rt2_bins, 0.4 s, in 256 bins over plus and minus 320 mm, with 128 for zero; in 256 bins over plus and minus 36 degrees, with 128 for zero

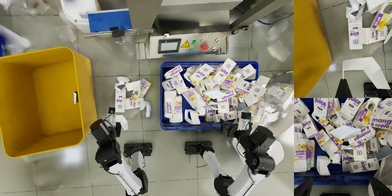R 271 -264 314, 45 1 -89, 1 -100 0, 95. L 269 365 284, 24 15 -96, -13 -97 -19, 1. Camera 476 221 1063, -11 -6 -99, 0 -100 6

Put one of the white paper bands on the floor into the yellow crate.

0 128 128 128 128 128 128 0 128 129 151 132 88 158 255
